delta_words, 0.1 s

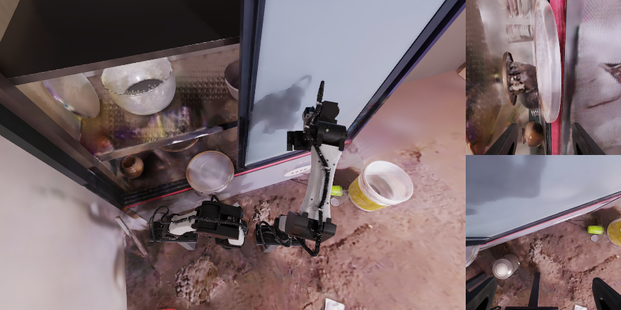R 256 633 437, 3 87 49, 100 -1 -4, 94. L -87 919 315, -22 17 96, 1 99 -17, 52. Camera 1393, 0 85 52, 100 0 0

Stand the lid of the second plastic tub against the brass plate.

R right 0 open 1 L right 2 down 9 away 23 tipright 1 close 1
